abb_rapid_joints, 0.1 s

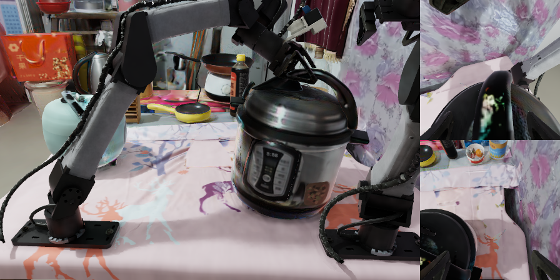R joints -18 64 104 -90 -12 -14, 207 -339 373, 66 0 -75, 0 -100 0, 93. L joints -56 125 134 -55 46 33, 200 -201 296, -33 -81 -49, -94 35 5, 83. Camera -467 -2 437, 91 4 -41, 4 -100 1
T_ROB_R: MoveAbsJ [-18.0,63.9,103.6,-89.7,-11.9,-13.9], vmax, fine, tool0;
T_ROB_R: g_MoveTo 92.8;
T_ROB_L: MoveAbsJ [-56.1,124.7,134.0,-55.0,46.4,33.1], vmax, fine, tool0;
T_ROB_L: g_MoveTo 82.8;

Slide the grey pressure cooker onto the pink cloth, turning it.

T_ROB_L: MoveAbsJ [-56.1,125.1,134.5,-55.9,46.4,33.2], vmax, fine, tool0;
T_ROB_L: g_MoveTo 79.8;
